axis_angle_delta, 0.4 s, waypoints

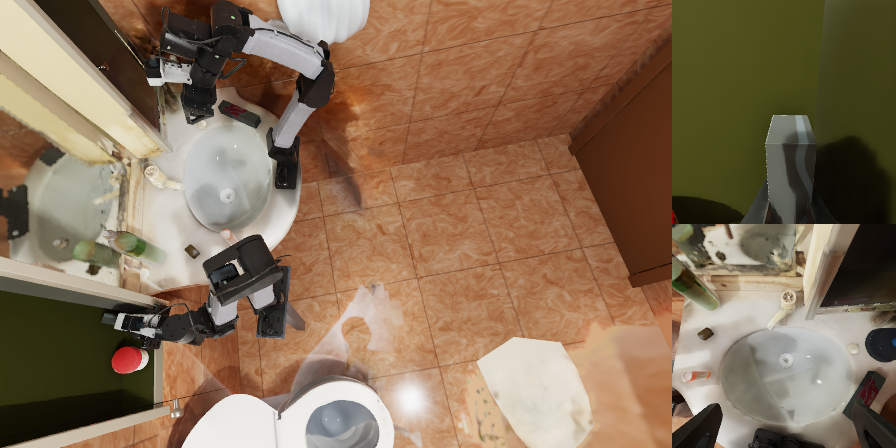R 192 -183 348, 58 14 -81, 22 -97 -1, 92. L 324 319 176, 99 -10 0, -10 -99 3, 19. Camera -188 382 1058, 2 -35 -94, -100 -4 0

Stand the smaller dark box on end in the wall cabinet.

right position: 0.0 0.0 0.0; rotation: 0.31 0.78 0.54 0.4; gripper: 9.2
left position: 0.0 0.0 -0.2; rotation: 0.38 0.92 0.10 0.3; gripper: 1.5
